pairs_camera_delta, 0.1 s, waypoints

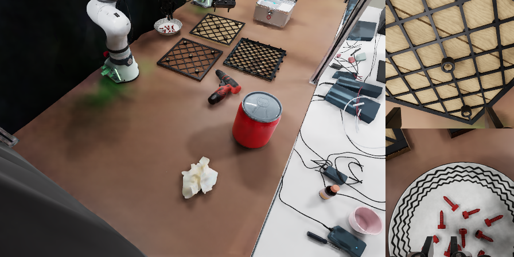R -162 -791 1477, 14 71 69, -79 50 -35, 21. L 192 -791 1391, -4 14 99, -100 -2 -3, 87. Camera 859, 0 -56 -83

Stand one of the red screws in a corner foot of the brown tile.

R: position x=+7 y=+4 z=+9 rotation rx=-0.5 ry=+1.4 rz=+0.4 grip=+1 | L: position x=+0 y=+0 z=+0 rotation rx=+0.0 ry=-0.1 rz=-0.1
